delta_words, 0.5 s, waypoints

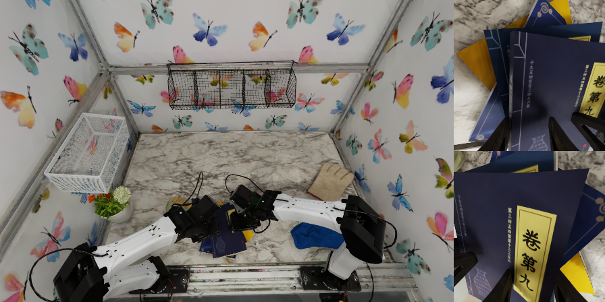R 34 807 292, -40 92 1, 88 38 28, 43. L -57 798 276, 31 93 22, 89 -36 28, 42. Camera 878, 0 77 64, 100 0 0

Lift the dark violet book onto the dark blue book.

R left 8 up 8 away 22 tipaway 5 cw 3 tipleft 2 close 1 L left 5 away 9 tipaway 3 ccw 2 close 1
